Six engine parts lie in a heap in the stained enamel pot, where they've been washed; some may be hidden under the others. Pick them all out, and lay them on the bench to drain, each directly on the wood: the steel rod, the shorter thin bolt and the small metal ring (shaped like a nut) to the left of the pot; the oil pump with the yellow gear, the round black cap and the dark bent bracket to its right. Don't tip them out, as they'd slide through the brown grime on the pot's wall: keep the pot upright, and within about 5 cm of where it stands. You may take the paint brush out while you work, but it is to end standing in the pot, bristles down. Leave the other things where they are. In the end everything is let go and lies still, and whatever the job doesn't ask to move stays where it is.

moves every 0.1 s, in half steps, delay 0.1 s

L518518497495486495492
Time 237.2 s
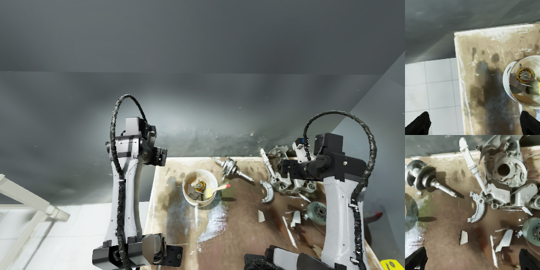C547 R592638334503588547600500493093 L454639345501589545600502495093

L537538492489472489492
L551552488483458484487
L550552486483448484491
L544548486485442483487
L544550486485438483491
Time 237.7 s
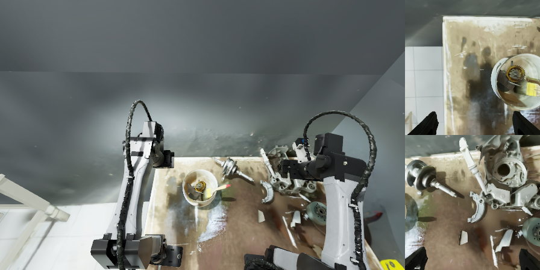C547 R592638334503588547600500493093 L467650343502594534599493514072

L542552486485436483487
L544552488485436483491
L545554490483436484487
L545558492481436484491
L547560489485436490488
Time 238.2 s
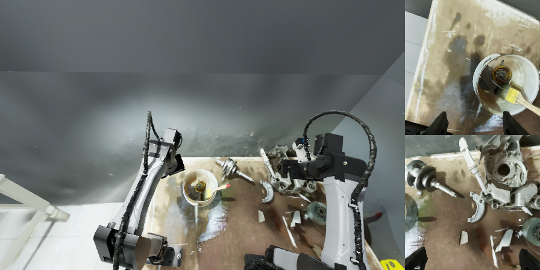C547 R592638334503588547600500493093 L478660341503597524588486546052

L549562489489434497492
L550562486490434503489
L549562490493430506493
L545564490494428508489
L543564490494428508493
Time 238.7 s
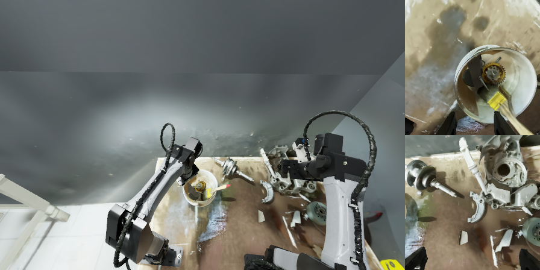C547 R592638334503588547600500493093 L492672339497598517568489573035

L539562489494430510489
L532556489494436510493
L522544490496446509500
L508538492498460509493
L496536493498470509493
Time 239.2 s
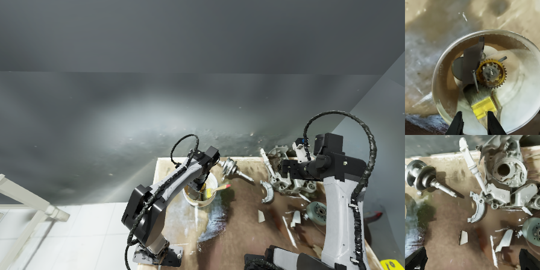C547 R592638334503588547600500493093 L501682339492599513543492590022

L490536493498478509500
L490534493496484509500
L492528494496488509500
L492524494496492509500
L490524493496492509500
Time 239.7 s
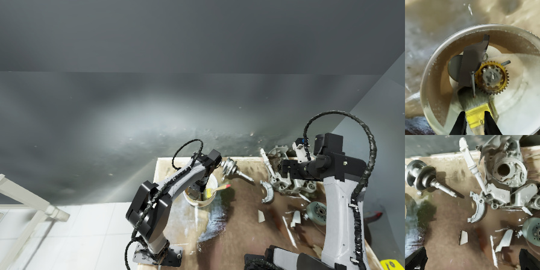C547 R592638334503588547600500493093 L503687340491599513536491593020

L489524489495494512500
L489524489495494512500
L487520489495496512500
L482514488494496510500
L482508488494496510500
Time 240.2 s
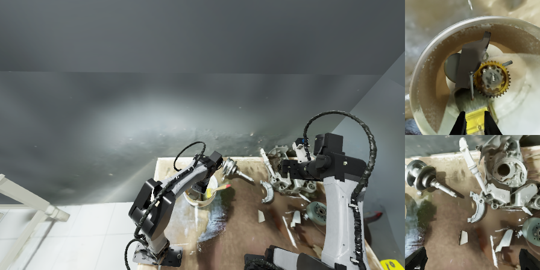C547 R592638334503588547600500493093 L504690340491599513535491593020

L480508489494496510500
L480508487495498512500
L480508487495498512500
L482506486494498510500
L484504488494498508500
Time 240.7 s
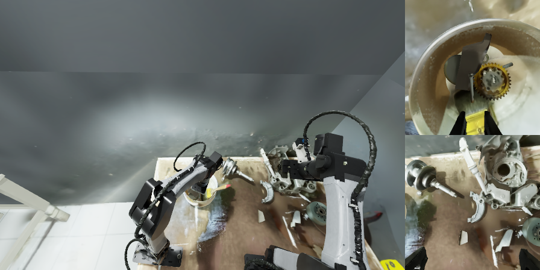C547 R592638334503588547600500493093 L503690340489599512534492594020

L489502489495500505500
L492500492
L496500495
hold
hold
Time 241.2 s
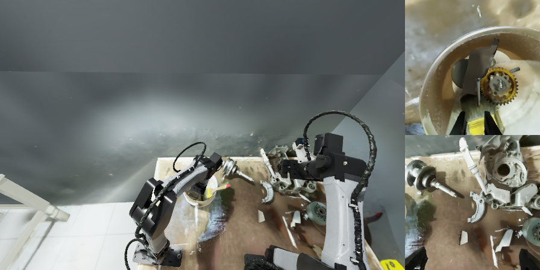C547 R592638334503588547600500493093 L501691338486599510534495594020

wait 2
L504528507
L505558511
L508566514
L513564523
L519554530509500493500
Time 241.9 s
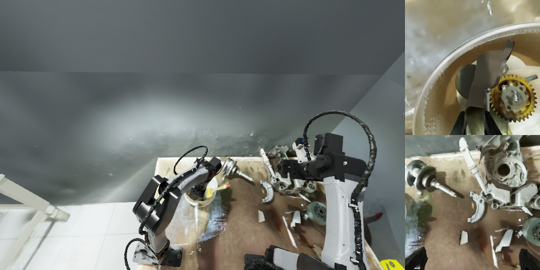C547 R592638334503588547600500493093 L500700337483598506534500594020

L517546531509500493500
L515542525509500493500
L513526523509502493500
L512520520507502494500
L509518518505502495500
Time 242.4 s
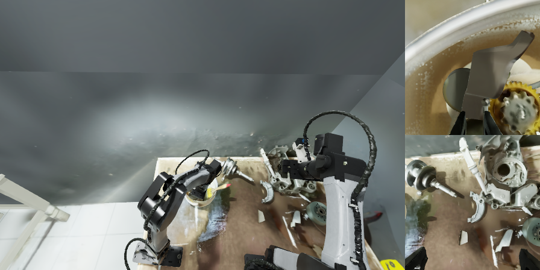C547 R592638334503588547600500493093 L501705339485599508534497594020

L508514514
L508514514
L506514515
L505512511503500497480
L502506506501500498480
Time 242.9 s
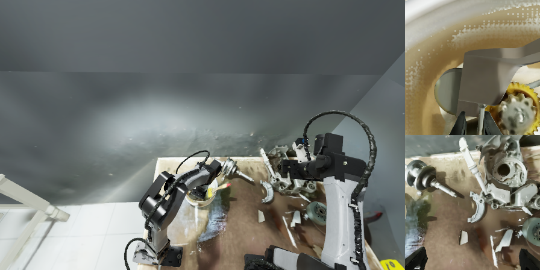C547 R592638334503588547600500493093 L502707340486599510534496594006

L501498504502500499494
hold
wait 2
L500482500
L499466498
L500434492
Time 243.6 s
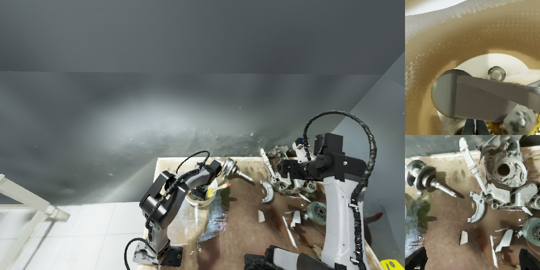C547 R592638334503588547600500493093 L502707340486599510535496594004

L499400488
L498368486
L495352481
L491390474
L485434469493500504497
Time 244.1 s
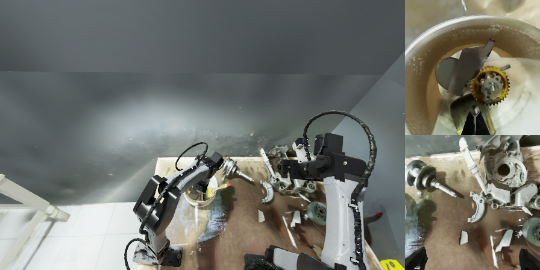C547 R592638334503588547600500493093 L504688342489598514534491593004

L482468466490498507497
L488476472493498504497
L494476479
L497476482
L498476486
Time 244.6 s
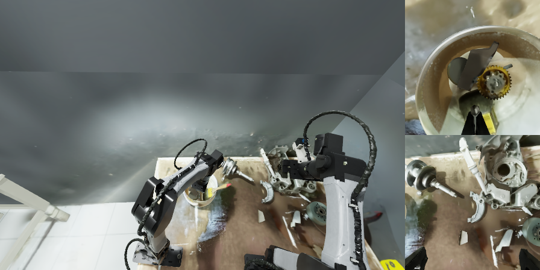C547 R592638334503588547600500493093 L502688340486599510534496594004

L500480492
L501486496
L503496497
L504502499
L504502501
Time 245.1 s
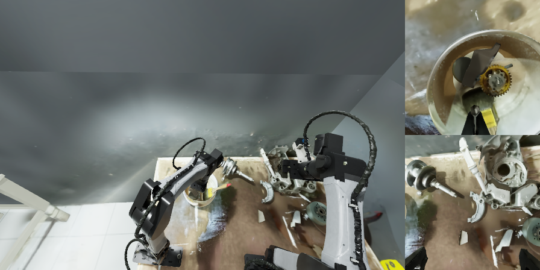C547 R592638334503588547600500493093 L501685339486599510533495594004

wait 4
L479504520
L455508539
R501502502 L439510556
L429512565
L433514564501508502497
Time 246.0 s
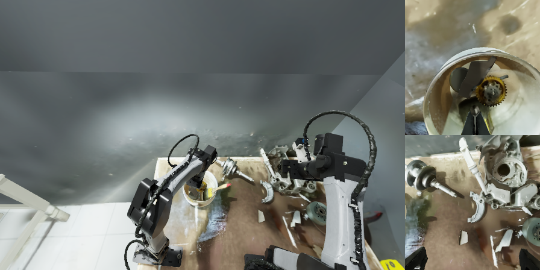C547 R592638334503588547600500493093 L493685345487599510530495595004

L435518566501510502497
L436520568499510502497
L434522568499510502497
L434520568501510502497
R474514505498490499500 L437530565501510502497
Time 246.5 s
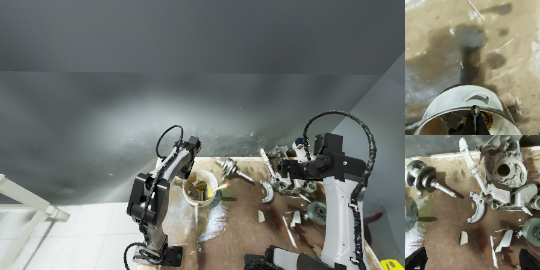C547 R592638334503588547600500494093 L478687357486599510530495595004

R446528509495480495500 L439542563501510502497
R427536512494472493500 L442552562501510502497
R425532513496472493500 L453568555500508500497
R430528511500474492500 L461580548502508499497
R433526512500476492500 L470588542502506499497
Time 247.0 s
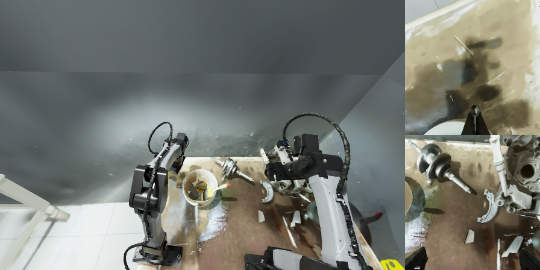C547 R576648336496591540599498516093 L469696366486599510532495595004

R431528513500474492500 L477588529502506501497
R430526515500474492500 L481582520
R430532517498474492500 L486570516
R430536517496474493500 L487560514
R428540518496474493500 L488558510
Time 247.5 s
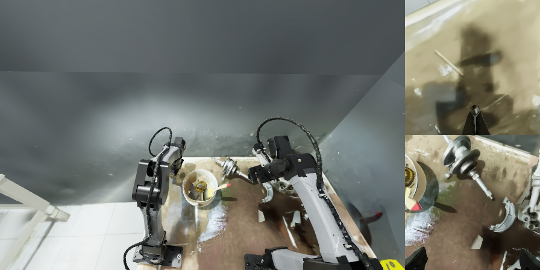C547 R561655338492593536593494537093 L467706369486598511534494594004

R428538518496474493500 L488556503
R428538518496474493493 L487546499
R428538518496472493493 L487536499
R428538518495472491500 L487528499
R426538516495470491493 L489526497496500501516
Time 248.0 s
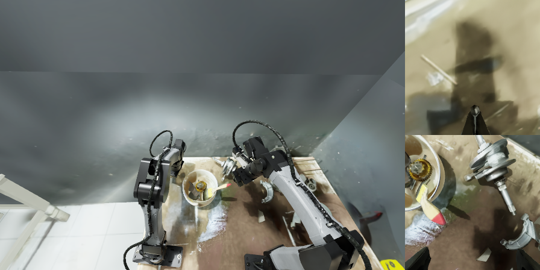C547 R547662341489595531585493552087 L467709370486598512534493594004

R426538516495468491493 L488526495494500502516
R426532518498468492500 L488526495494500502512
R425526523500466494493 L490500493
R422522524501466496493 L494466493
R422520524501466496500 L498440492
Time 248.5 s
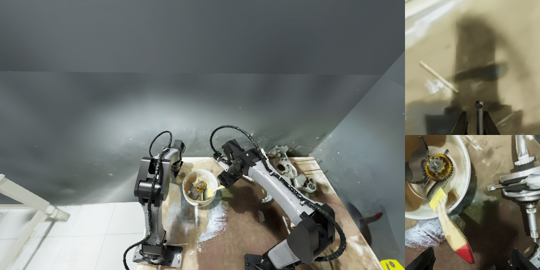C547 R532673343489597522572492569075 L466712369486599510534496594018

R419522522498466494493 L486416485
R419524521498464494493 L471400479
R420526518498464494500 L458392470
R423528515496464495493 L453394465
R423528513496464495493 L454400463
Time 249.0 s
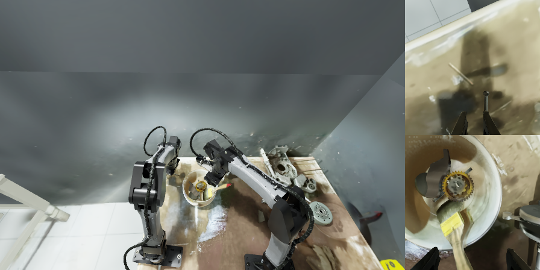C547 R516680347489598517555492583065 L460699366485598510532495594018

R425526513495466495500 L458408462
R443518505495472495500 L471426469
R463520500495480497493 L475434472
R480522495495486497493 L480442474
R484524496495488497500 L481442476
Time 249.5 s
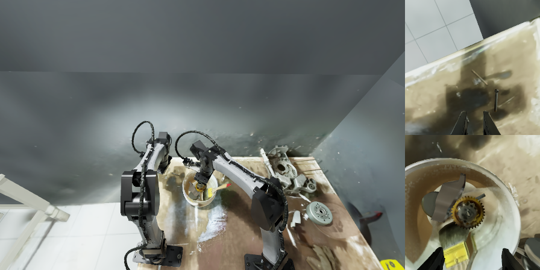C547 R506686349489598515543491590056 L453689361486599508533497594018

R484526496495488497500 L483442482
R484524494496490499500 L487446485506504500500
R484518496496490499500 L490450488506504500500
R486518494496492499500 L490454488
R488520493496492499500 L491456490
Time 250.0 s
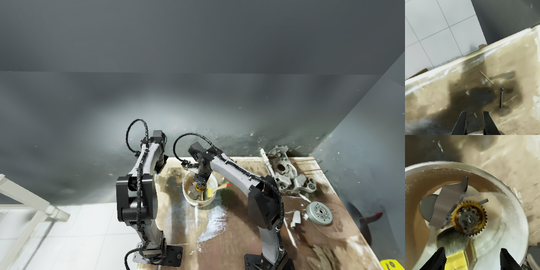C547 R504690350489599513539492592056 L449684358486599508534497594018

R486518494496492499500 L492456492
R488518493496492499500 L492456492
R492518492494492500500 L495458495506500500500
R493514491494494500500 L496462495506500500500
R495508491496494499500 L499466498506500500500
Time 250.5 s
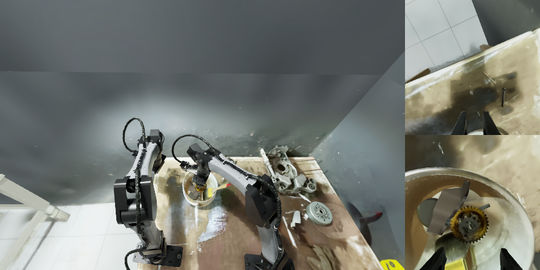C547 R503692350489598513538492592056 L448682357486599508534498594018

R497508490495496497500 L501470498506500500500
R497508490495496497500 L501470498506500500500
R497508490495496497500 L500470500508500500500
R497506490495496497500 L500474500506500500500
R498502492 L500482500
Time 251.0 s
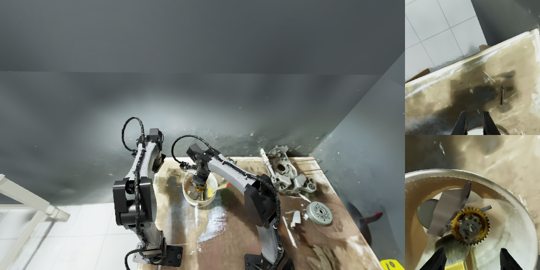C547 R503694350489599512536493593056 L448678357486598510534495594018

R499496496 L500494500
R499494498
R498494501
hold
hold
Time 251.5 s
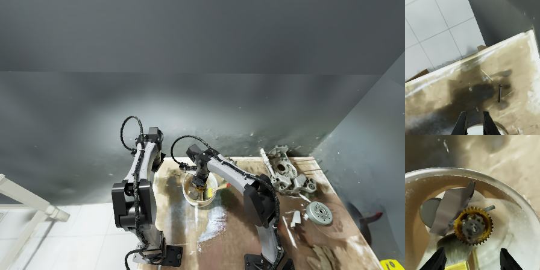C547 R503693349489599511535493593056 L448677357486598510534495594018

hold
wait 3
R505504496506508513500
R513510494513514525500
R517518493518518534500
R506506507524520543500
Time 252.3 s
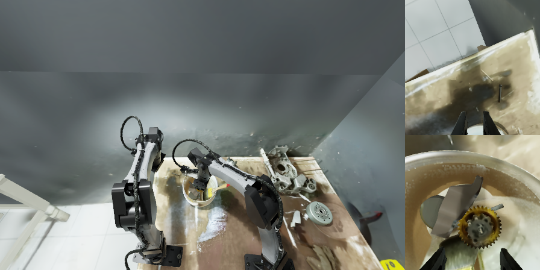C547 R506700343485598511538496592056 L448677357486598510534495594018

R483514536525518539500
R471534545521514530500
R469538544516510520500
R480546533510508512500
R491536519504508507500
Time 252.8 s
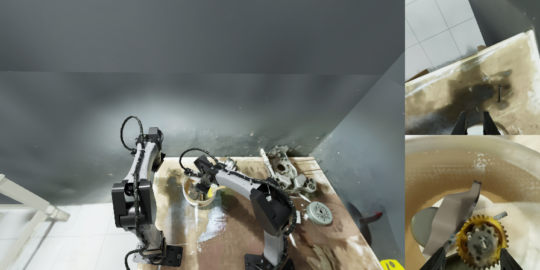C547 R503705347474594520543493590056 L448677357486598510534495594018

R497520513504506505500
R502512506501506504500
R505510503501506502500
R506512500499506502500
R506512500499506502500
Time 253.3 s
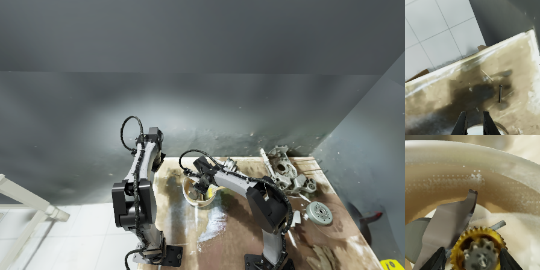C547 R501707349472593522544492590056 L448678357486598510534495594018

R506510500501504502460
R506506500500504500460
R506506498498502501462
R507508496498502499463
R507508496497500497463
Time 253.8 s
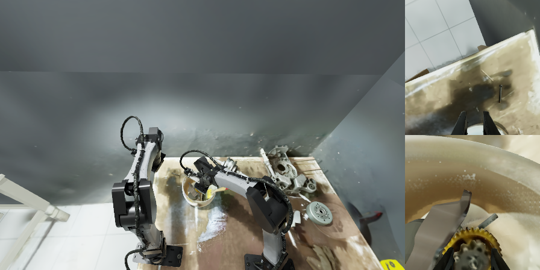C547 R501707350470593523545492589038 L448678357486598510534495594018

R510492493
R512476492
R519452486
R523426485
R527390484
R524360489
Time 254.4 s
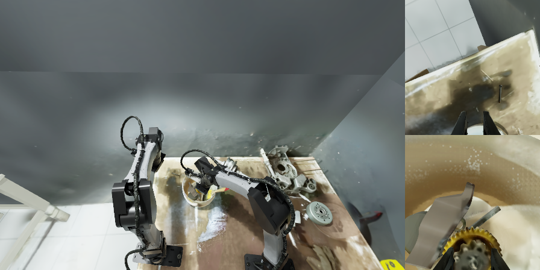C547 R504704346474595519546495589038 L448678357486598510534495594018

R512340499507500504490
R505334503510498506490
R502374501507498504490
R505418496505498503490
R509452493
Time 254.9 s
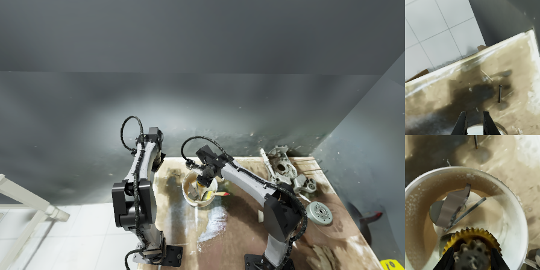C547 R505685347473594520546494588038 L448678357486598510534495594018

R506458498
R501456504507498504490
R498454507510498506490
R496454509510498507490
R495458512510498507490
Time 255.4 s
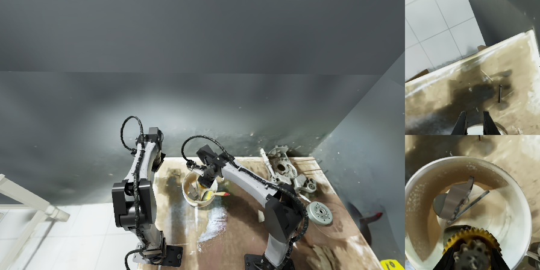C547 R506683345474595519546495589038 L448678357486598510534495594018

R496474507507498504490
R497494503
R499508498
R499508498
R499508498
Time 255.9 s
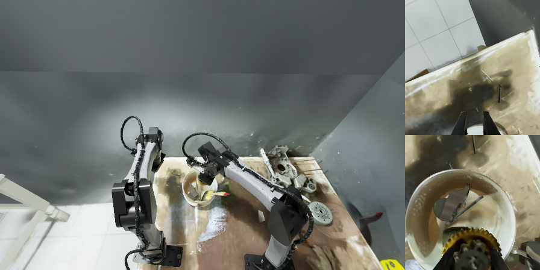C547 R506679347471593523546492589038 L448678357486598510534495594018

R499508498
R499508498
R499508498
R499508498
R500508500
R500508500
R529500500501506504490 L500502500
R558494500504510507490
R569484502505512509490
R573468509513514515490
R570466512516512519490
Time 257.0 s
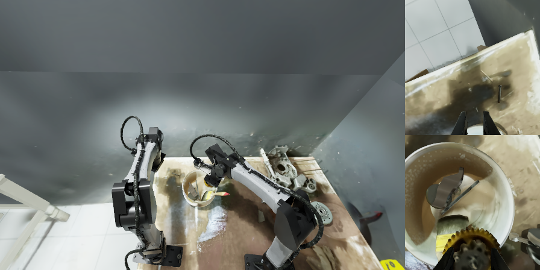C547 R516680346472593524552493585038 L448678357486598511534495594018

R574480506513512517490
R577484510511512518490
R575484510513510517490
R575484508513508517490
R575486508516508519490
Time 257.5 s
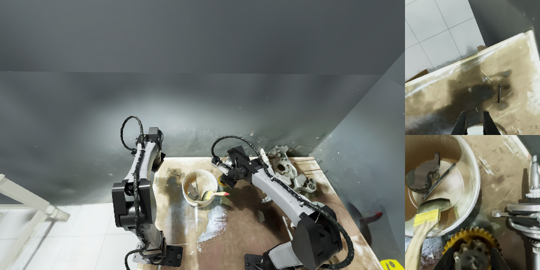C547 R535679346469590532561494579038 L448678357486598511534495594018

R573492509516510519490
R571496507516510519490
R552518508516508519490
R536540511516506519490
R524552512515506517490
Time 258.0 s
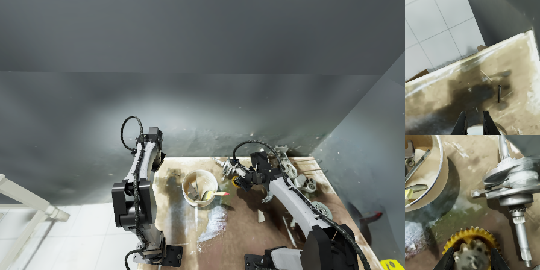C547 R551686345465585539570496571038 L448678357486598511534495594018

R509556516517506516490 L522504496501512502500
R498556523519506516490 L542506493501522504500
R491558527519506516490 L554506491503530503500
R492558529516508514490 L570498491508540506505
R493554529514508513490 L577490493513546509505
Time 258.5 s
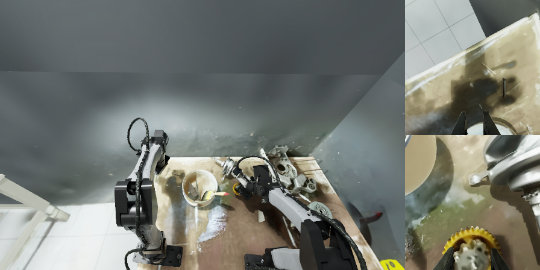C547 R552701344463583543572497569038 L455682355486599510545498589020

R495542528513506511490 L583488493513550511505
R495532528513504511490 L584488495513550511500
R497514526513504509490 L579492495513550511500
R497506518508504508490 L579492493513548511500
R500508506502504506516 L579492493515550510500
